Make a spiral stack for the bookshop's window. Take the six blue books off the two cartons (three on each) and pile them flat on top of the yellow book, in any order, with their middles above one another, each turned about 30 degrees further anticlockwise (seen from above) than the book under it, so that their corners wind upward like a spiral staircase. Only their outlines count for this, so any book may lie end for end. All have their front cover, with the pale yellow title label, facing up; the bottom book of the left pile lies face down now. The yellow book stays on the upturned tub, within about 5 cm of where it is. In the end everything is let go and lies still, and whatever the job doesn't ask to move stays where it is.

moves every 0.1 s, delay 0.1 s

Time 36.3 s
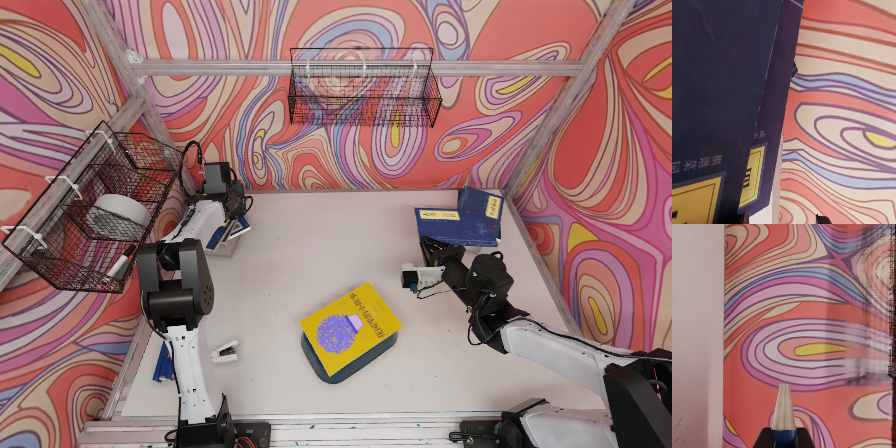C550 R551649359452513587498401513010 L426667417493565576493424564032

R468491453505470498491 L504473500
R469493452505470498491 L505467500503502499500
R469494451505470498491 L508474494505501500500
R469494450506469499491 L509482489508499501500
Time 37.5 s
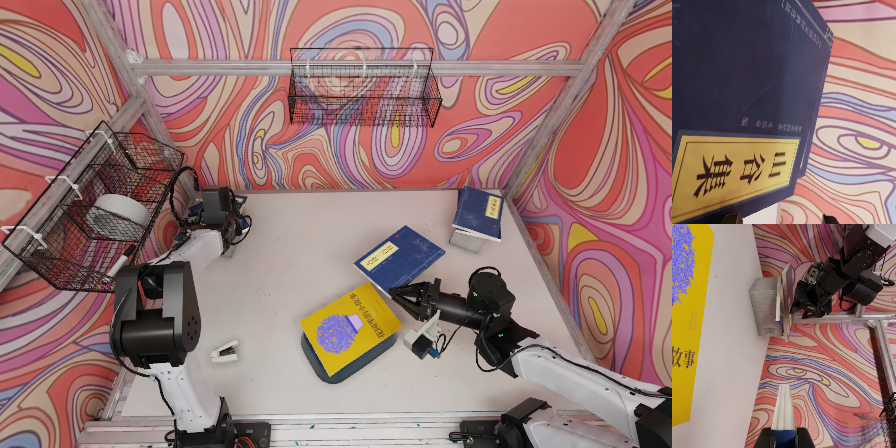C550 R528652325407515533488401510010 L424664400478552582489415551038

R480501462506481500491 L500475489522489503500
R480505460505480500491 L499475487523488504507
R480506459505480500491 L497473486524486504507
R481506461505481501491 L498476484522487504500
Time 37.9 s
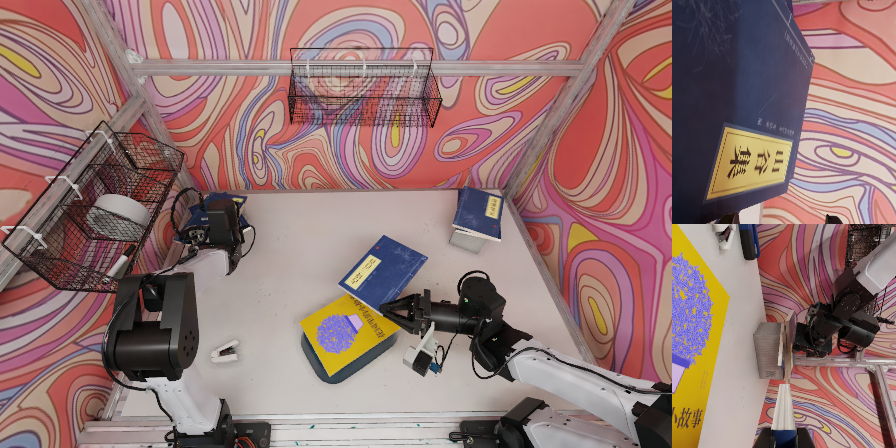C550 R522655315402516515485401508010 L423664392466540585489408538044

R480507460506484501491 L497476482522486504500
R479507461506487502491 L496475479522484505500
R481505465507490503491 L497477479520485504500
R483505472507495504491 L495479473520483505506
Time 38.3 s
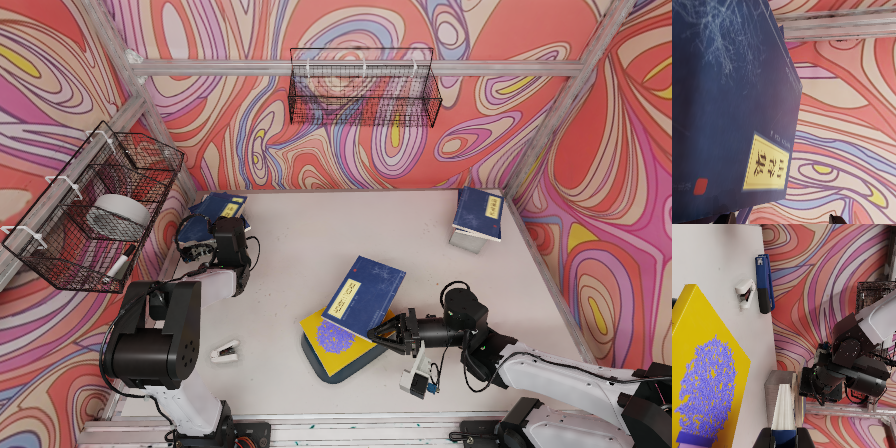C550 R515661302402518497482402507010 L422664383452527583492404526044

R485505479507500504491 L493481468520481506506
R489500485507501505491 L494483473517484505500
R493495493507502506491 L494486473515484504500
R496490499507502506491 L494489475513485504500
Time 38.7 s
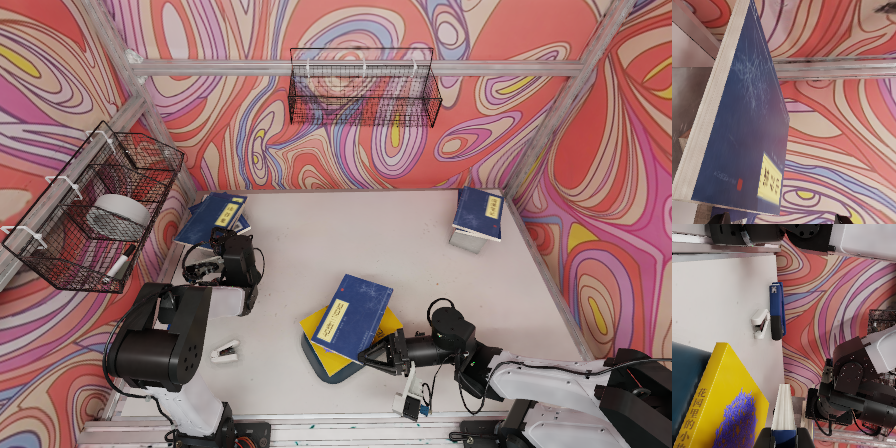C550 R511666296402520496480402505010 L420662374437514577494401513050

R497490498506502506491 L495498474510486503500
R498491496505500505491 L497500481508490503500
R499491496504500505491 L497505486505492502500
R500491497504500504491 L498509490504494501500
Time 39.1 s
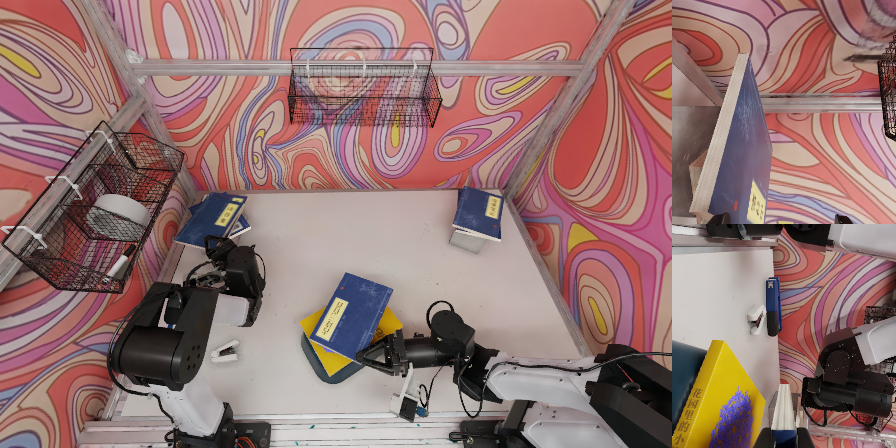C550 R510666296402518497482402504010 L418662366428506569496400506050

R500490496504500504491 L499511493503495501500
R500491496504500504491 L501511495502497501500
R500491496504500504491 L502510496501498501500
R500491497504500504491 L503509496501498501500
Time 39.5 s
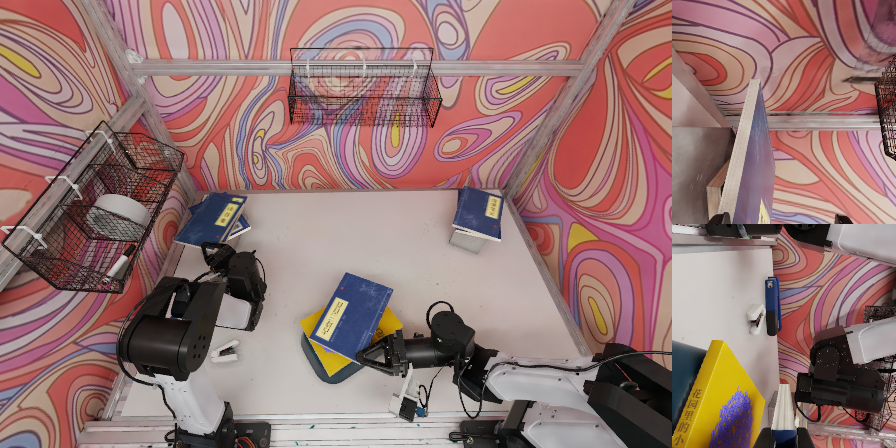C550 R510666296402518497482402503010 L416664363423505564497400504050

R500491498503500504491 L503509498
R500492499503500503491 L503510500501499500500
R500495500 L501510501502499500500
L502508503
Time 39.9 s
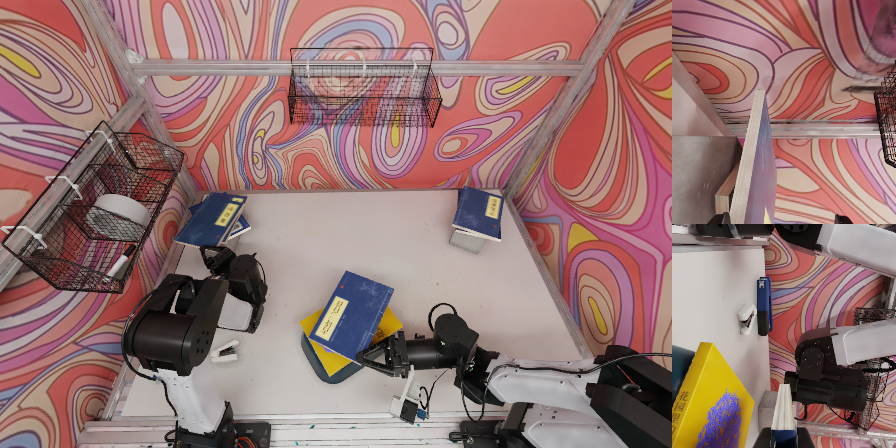C550 R510663295401514498486401500010 L415665362421504562497400503050

L503507503
L504503504
L504503504
L504504504
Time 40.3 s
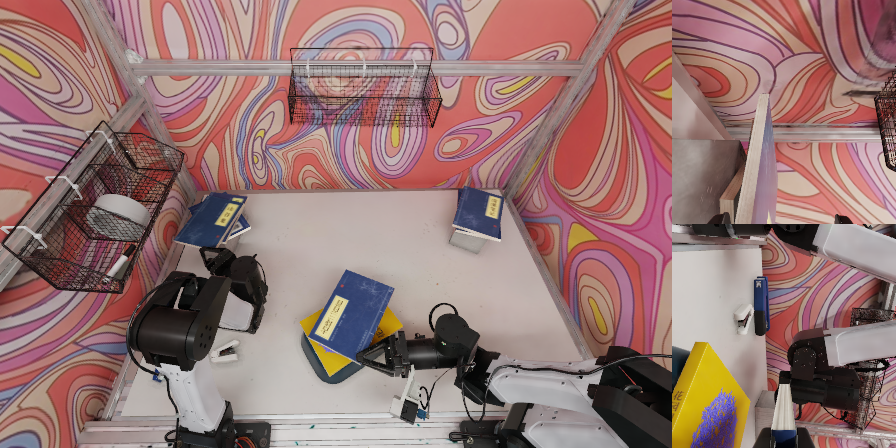C550 R510663295401514498486401500010 L415666362421503561497400502050

L504504504
L504504504
L504502504
L504500503
